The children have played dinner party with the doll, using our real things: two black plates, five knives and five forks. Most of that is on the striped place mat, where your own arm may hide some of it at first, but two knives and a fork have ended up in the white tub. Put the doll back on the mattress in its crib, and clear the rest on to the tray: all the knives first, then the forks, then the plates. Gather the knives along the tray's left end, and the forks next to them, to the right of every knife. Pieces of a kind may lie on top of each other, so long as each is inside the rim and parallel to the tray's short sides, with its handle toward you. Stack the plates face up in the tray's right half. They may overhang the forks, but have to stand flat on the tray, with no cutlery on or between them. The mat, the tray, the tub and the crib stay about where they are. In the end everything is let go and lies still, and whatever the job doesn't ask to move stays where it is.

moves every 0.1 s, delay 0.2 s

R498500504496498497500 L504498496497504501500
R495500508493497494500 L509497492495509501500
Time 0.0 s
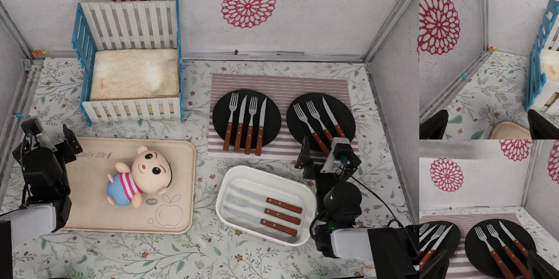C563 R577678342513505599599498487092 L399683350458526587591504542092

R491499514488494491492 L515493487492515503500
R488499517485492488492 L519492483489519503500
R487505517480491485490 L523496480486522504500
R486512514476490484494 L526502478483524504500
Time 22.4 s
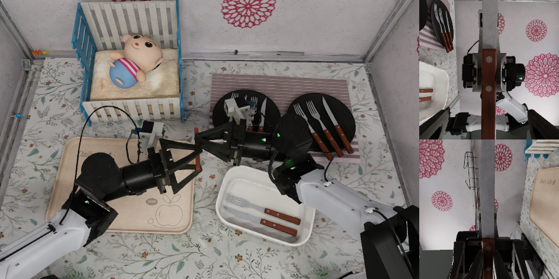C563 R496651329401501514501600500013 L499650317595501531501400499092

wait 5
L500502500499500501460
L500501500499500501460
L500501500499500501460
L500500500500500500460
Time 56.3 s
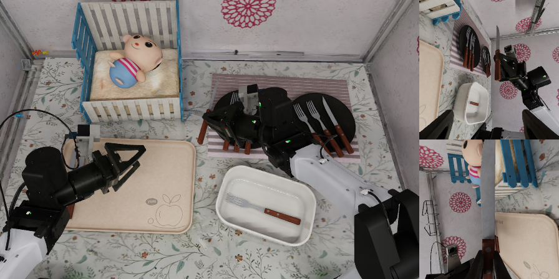C563 R502668353419539544537592487013 L466662324579527555532405499079

R489469465505486519490 L522478474498514484506
R492475467504488516490 L519482475499513486500
R493473466504487515490 L523484478499512487500
R494473466505487515490 L526485482499511488500
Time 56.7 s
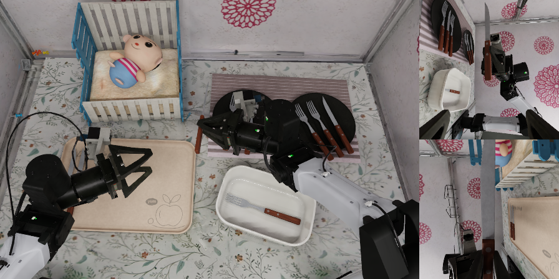C563 R498661344409522536521598493013 L472655318589514544515401500088

R496478468504488513490 L533489491500509491500
R496481471504490512490 L534495501500504495500
R497486481503493508490 L523497505501500497500
R499490488503495506490 L519491511504497497500
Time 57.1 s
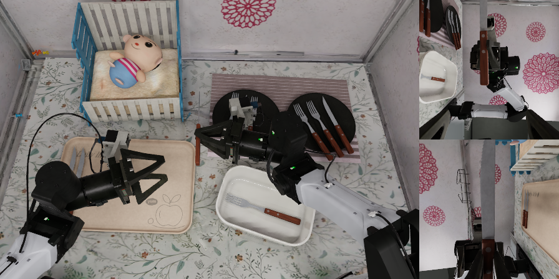C563 R496655334404508525508600496013 L482651311595505530504400502088

R500493493502497504490 L518488513506496497500
R500496495502498503490 L518490513505496497500
R500498495502498502490 L517492510504497498500
R500499495 L514492510504496498500
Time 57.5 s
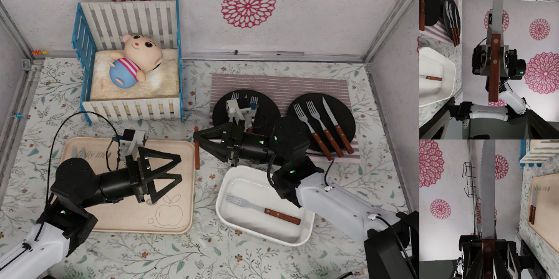C563 R495652331403504522503600498013 L489652313596505528504400504088

R500500496 L513492510504497497500
R500500498 L511493509504497497500
L510494508504497498500
L510493507504497498500
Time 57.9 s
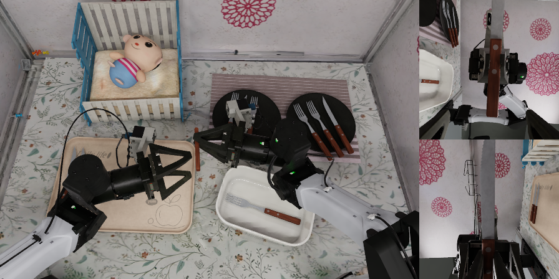C563 R495651330402502521502600499013 L494651314596505529504400504088

L511492507504498498500
R500502501 L510494507504498498500
R500502501 L507495505504498498500
R500502501 L504495504504498498500
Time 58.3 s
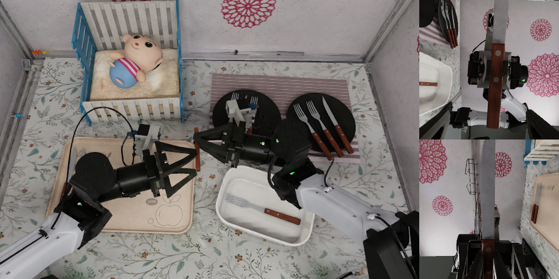C563 R495651330402501520501600500013 L496651316595505529504400503088

R500502501 L503494503504498498500
L502494503504498498500
L502494503504498498500
L503494503504498498500
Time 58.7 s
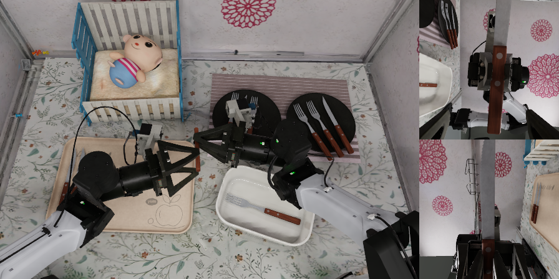C563 R495651330402501520501600500013 L497651316595505530504400503088

R500502500 L502495502503498498500
L501497502
L500498501
hold
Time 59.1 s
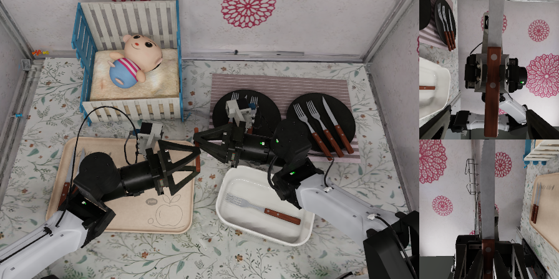C563 R495651330402501520501600500013 L498650317595503531502400501088

hold
L500503499
L500503499
L500503499
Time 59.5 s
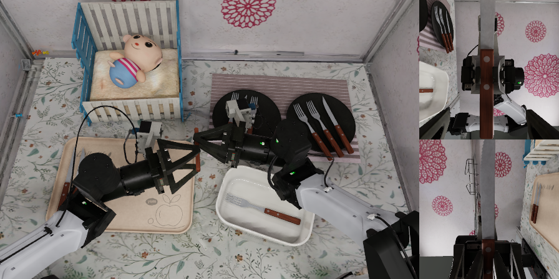C563 R495651330402501520501600500013 L498649317595501532501400499088

L500503499
L500503499
L500503500
L500502500
L500502500
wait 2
L500501499499501500460
L500501499499501500460
L500501499500501500460
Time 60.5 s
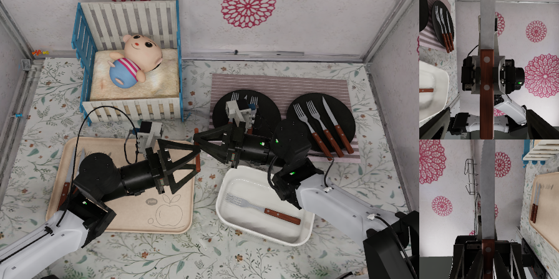C563 R495651330402502520502600500013 L498650317595501532502400500079

L499501500500500501460
L499501500500500500461
L500501500500500500481
L500500499500500500487
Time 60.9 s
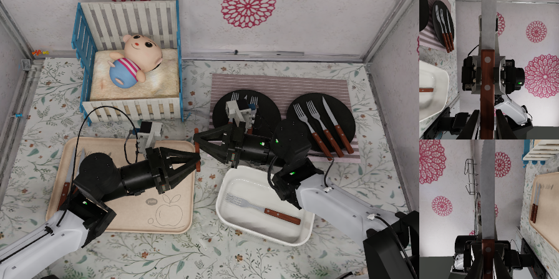C563 R495651330402502520502600500013 L498650317595502532502400500017

L500500499500500500487
L500500500500500500487
R500500500500500500521
R500500500500500500521
R500500500500500500517
hold
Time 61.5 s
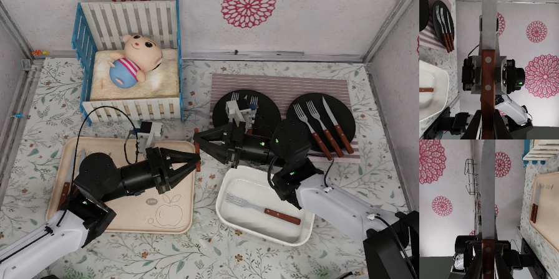C563 R495651330402502520502600500023 L498650317595502532502400500014

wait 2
R513501500 L486501496
R527501499499501499500 L473501493500499501490
R527505512498505495500 L465505498502496505490
R522504527499509492500 L465504505505494509490
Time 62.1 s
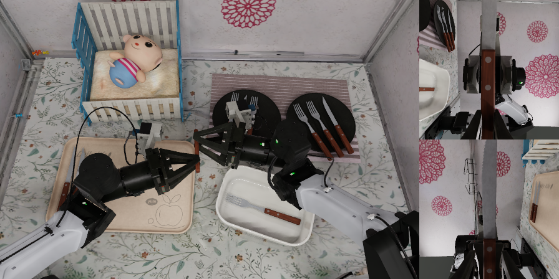C563 R496652329402502520502600499032 L496651317595503532502400502014

R511504529499508491500 L474507507505495510490
R504508536498509489500 L479515511503494513490
R500516543497511487500 L482517514503492514490
R500523547495513486500 L483514516505492514490
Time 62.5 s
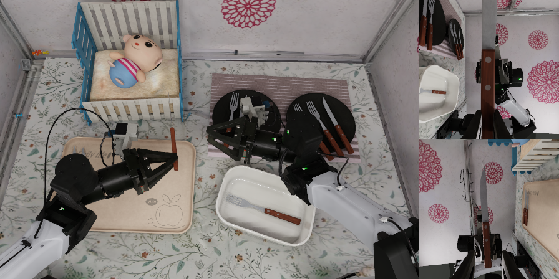C563 R502653335404509526508600497032 L485653319591508540509400500014

R502528548494514483500 L479511520507490516490
R504529546494514481500 L474509524508488519490
R505524538496512483500 L477506521508490516490
R507528536496511480500 L474509519507490519490
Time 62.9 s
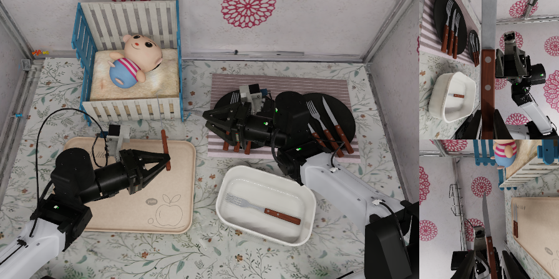C563 R501658347409522535520598492032 L480661323586521546523403501014

R509534536495511477500 L470513518506490522490
R510537536494510474500 L464515518505490526490
R512540532493509472500 L461516516505491528490
R516541524493508471500 L459519511503493529490
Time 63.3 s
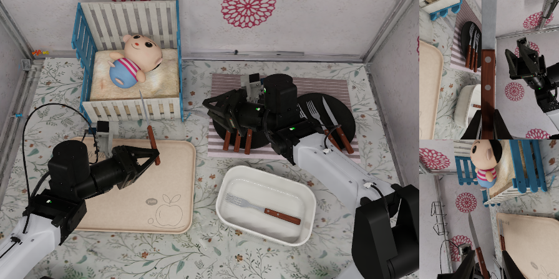C563 R502664359419539543536592486032 L472666328576534555540408501014

R518542520492506470500 L458521506501494530490
R521541514492504469500 L456521501499496530490
R523539511492503469500 L456520497498498531490
R525538505491501469495 L456518493497500531490
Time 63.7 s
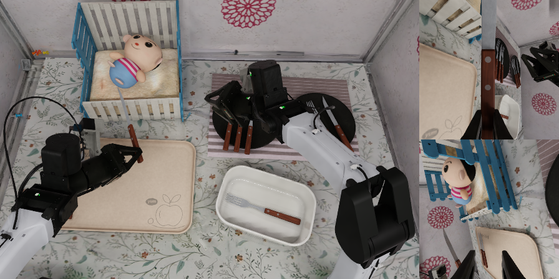C563 R505672366432557546554581479032 L462672331562550560560420504014

R526536502491500469495 L456517489495502531490
R528534499490498469500 L456515484493504530490
R530532496490497469500 L456514481491505530490
R531529492489496469500 L457513476489507529490
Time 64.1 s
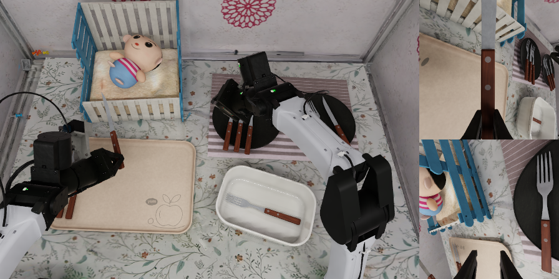C563 R510681370453578542576560474028 L448680330543569558581443509014

R532527489488495469500 L458513472488508528490
R533524487488494470500 L459511468486509527490
R534523484487493470500 L460510465484511526490
R533521483488493472500 L462506463483512524490
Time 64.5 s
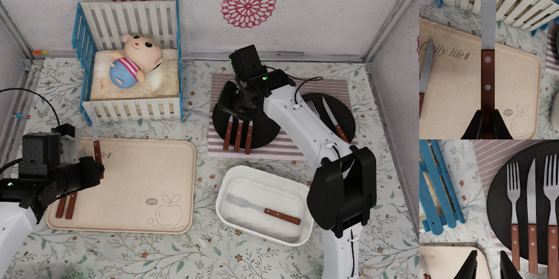C563 R517686370474590535590536475028 L436684324525583550594466509014

R531518484488493475500 L462504461482513523490
R526515486490495479500 L467509462483512520490
R522512489491496482500 L472514465485511518490
R517510491493498487500 L482523475489508513490
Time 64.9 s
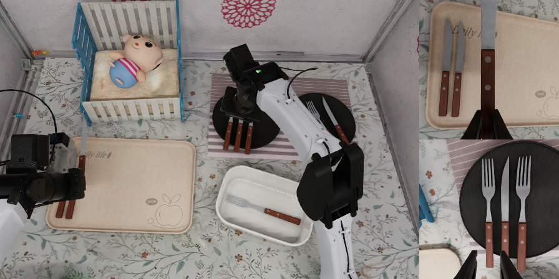C563 R524690368493596526597513480028 L425687315511593536599488502014

R512509493495499491500 L489531482492505508490
R509508494496500494500 L493534488494503505490
R508507496497500495500 L494531496498501503490
R507507496497501495500 L495527501
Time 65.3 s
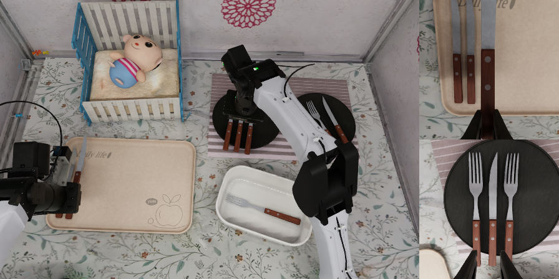C563 R527691366501598522598503482028 L421694308503597525600498495014

R507508496497501496500 L496523503
R505507496497501496500 L496516504
R503506498498501498500 L496513504
R502504499 L496511503
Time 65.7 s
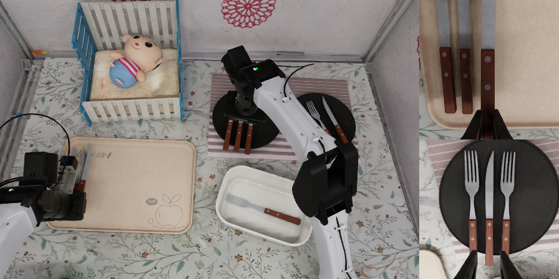C563 R528691366503598521598501482028 L420704307502597523600499495014

L496511500
R500498501 L496510499
R499498501 L496509498
R499498501 L496509498
